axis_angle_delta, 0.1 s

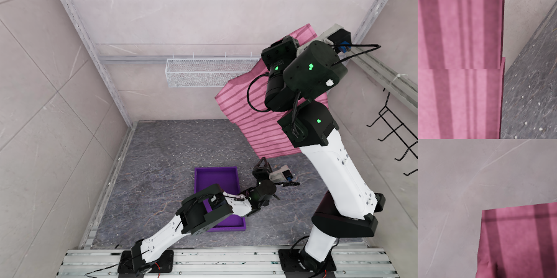R 388 -125 637, 93 -28 22, 0 -62 -78, 11. L 357 -193 142, 96 -29 2, -15 -56 -82, 41. Camera -51 68 801, 64 0 -77, -1 -100 0

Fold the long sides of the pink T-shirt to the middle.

right position: 0.0 0.0 0.0; gripper: 0.0
left position: 1.5 -0.4 -0.3; rotation: 0.11 0.81 -0.57 0.9; gripper: 4.0
